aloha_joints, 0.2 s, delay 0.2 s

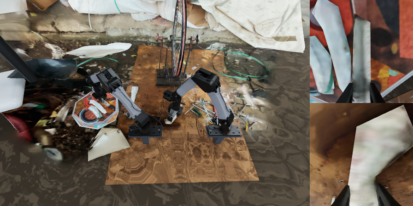R joints 54 128 66 -28 1 -99, 201 37 39, 1 -1 -100, 45 89 0, 41. L joints 48 148 113 -51 1 3, 331 613 63, 4 3 -100, 70 -71 1, 27. Camera -496 191 1057, 62 0 -78, 0 -100 0
[0.829, 2.579, 1.964, -0.892, 0.023, 0.047, 0.29, 0.947, 2.228, 1.153, -0.483, 0.023, -1.731, 0.44]

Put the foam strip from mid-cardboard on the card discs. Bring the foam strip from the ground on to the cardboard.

[0.829, 2.647, 1.966, -0.876, 0.008, 0.020, 0.24, 0.959, 2.270, 1.150, -0.435, 0.014, -1.767, 0.39]
